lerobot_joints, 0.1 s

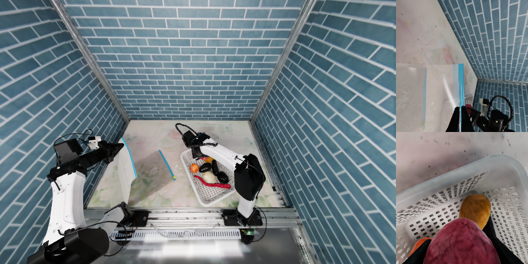R joints 42 106 87 -62 23 37, 329 -99 125, 37 -19 -91, 1 -98 21, 69. L joints 33 59 58 -42 51 -42, 289 331 278, 80 -42 -43, 28 -38 88, 3. Camera -57 -61 801, 64 -1 -77, -1 -100 1
{"right_j1.pos": 41.8, "right_j2.pos": 106.1, "right_j3.pos": 87.5, "right_j4.pos": -62.1, "right_j5.pos": 23.4, "right_j6.pos": 37.3, "right_grip.pos": 74, "left_j1.pos": 32.8, "left_j2.pos": 58.8, "left_j3.pos": 57.8, "left_j4.pos": -42.4, "left_j5.pos": 51.3, "left_j6.pos": -41.9, "left_grip.pos": 4}

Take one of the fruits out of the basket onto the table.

{"right_j1.pos": 41.9, "right_j2.pos": 105.8, "right_j3.pos": 87.0, "right_j4.pos": -62.1, "right_j5.pos": 23.1, "right_j6.pos": 37.3, "right_grip.pos": 31, "left_j1.pos": 33.1, "left_j2.pos": 58.0, "left_j3.pos": 57.7, "left_j4.pos": -42.2, "left_j5.pos": 53.9, "left_j6.pos": -41.5, "left_grip.pos": 0}
